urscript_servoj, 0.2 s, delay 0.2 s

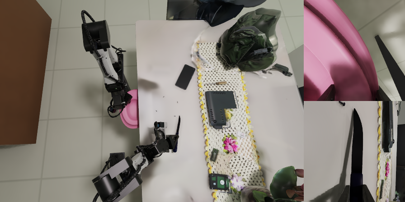R joints 29 100 20 47 4 -73, 331 -138 29, 77 36 -53, 57 -3 82, 17. L joints -82 92 27 -21 -6 44, 43 111 -47, 11 -6 -99, -80 59 -12, 51. Camera 197 -149 897, 2 25 -97, 100 -6 0
servoj([0.5083, 1.7368, 0.3526, 0.8284, 0.0665, -1.2660]) # right
rq_move(208) # right
servoj([-1.4354, 1.6008, 0.4655, -0.3596, -0.0972, 0.7703]) # left
rq_move(116) # left

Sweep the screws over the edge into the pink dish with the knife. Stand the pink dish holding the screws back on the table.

servoj([0.6665, 1.6512, 0.2410, 0.7866, 0.2494, -1.1601]) # right
rq_move(255) # right
rq_move(220) # left
